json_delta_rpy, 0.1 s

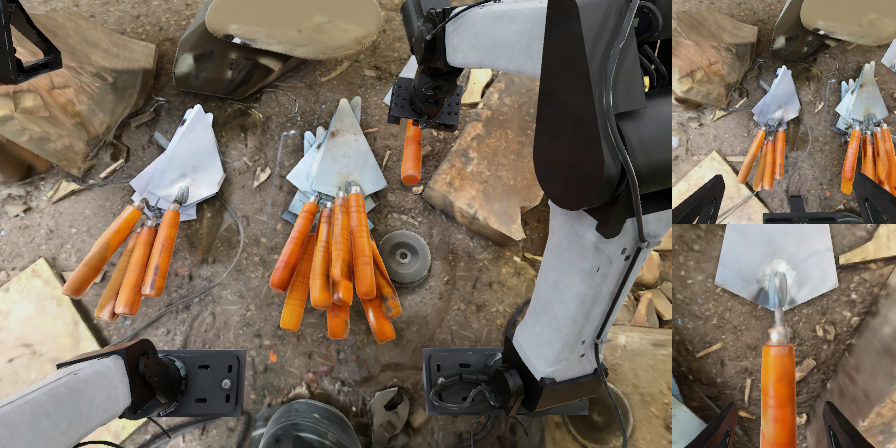R 419 -150 87, 16 -5 -99, -19 -98 2, 64. L 272 271 423, 44 -2 -90, 0 -100 2, 95. Camera 59 -4 667, 29 0 -96, -1 -100 0

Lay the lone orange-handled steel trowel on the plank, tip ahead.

{"right": {"position": {"x": 1.7, "y": 0.1, "z": -8.1}, "grip": 0.67}}
